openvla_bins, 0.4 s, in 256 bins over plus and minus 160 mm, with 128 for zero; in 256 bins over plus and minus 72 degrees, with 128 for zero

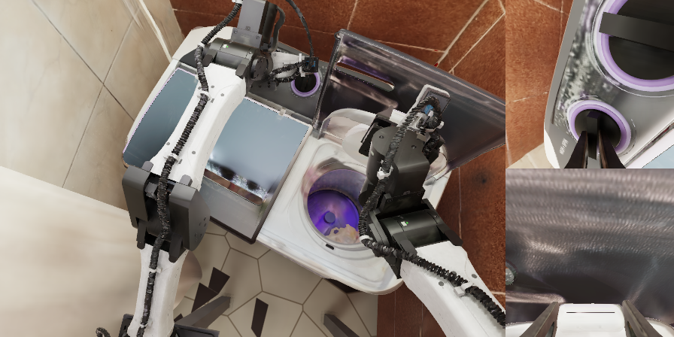R 266 -85 522, 47 -70 53, 88 43 -21, 59. L 40 -231 686, 29 -28 92, 1 96 29, 11. Camera 1102, -7 -31 -95

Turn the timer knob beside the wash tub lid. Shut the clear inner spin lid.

128 128 128 128 128 128 151 128 128 128 127 128 128 18
